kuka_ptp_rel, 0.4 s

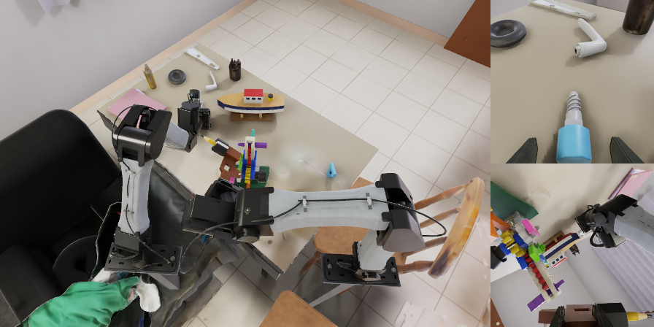R joints 90 98 86 -52 53 -78, 137 75 230, 80 25 -54, 12 82 56, 23. L joints -12 130 64 41 -11 -4, 555 221 23, 91 0 -41, -1 -100 -2, 59. Camera -189 0 857, 53 3 -85, 5 -100 -1

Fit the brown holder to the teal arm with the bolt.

R: GRIP(0.0)
L: PTP_REL {A1 -0.08, A2 -0.12, A3 -0.02, A4 -0.29, A5 -0.46, A6 -0.14}
L: GRIP(19.3)
